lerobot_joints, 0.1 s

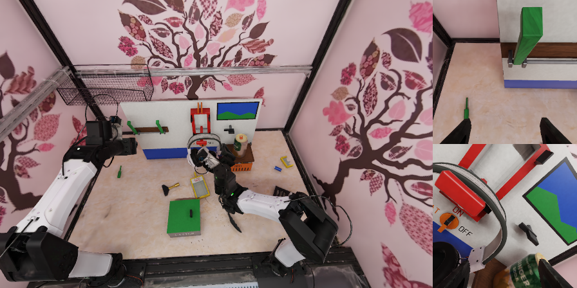R joints 43 90 44 44 42 -44, 394 -92 240, 100 2 -2, 3 -70 71, 70. L joints -1 85 82 -38 -3 -2, 429 298 266, 76 3 -65, 3 -100 -2, 70. Camera -73 -51 817, 66 -4 -75, -5 -100 1
{"right_j1.pos": 42.7, "right_j2.pos": 89.6, "right_j3.pos": 44.3, "right_j4.pos": 44.0, "right_j5.pos": 41.6, "right_j6.pos": -44.4, "right_grip.pos": 76, "left_j1.pos": -1.2, "left_j2.pos": 85.5, "left_j3.pos": 82.2, "left_j4.pos": -37.7, "left_j5.pos": -2.7, "left_j6.pos": -1.9, "left_grip.pos": 75}

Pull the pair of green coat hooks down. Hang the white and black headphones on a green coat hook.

{"right_j1.pos": 44.0, "right_j2.pos": 90.7, "right_j3.pos": 47.9, "right_j4.pos": 43.3, "right_j5.pos": 43.8, "right_j6.pos": -52.1, "right_grip.pos": 70, "left_j1.pos": -1.8, "left_j2.pos": 91.9, "left_j3.pos": 100.9, "left_j4.pos": -53.9, "left_j5.pos": -2.4, "left_j6.pos": -2.3, "left_grip.pos": 70}
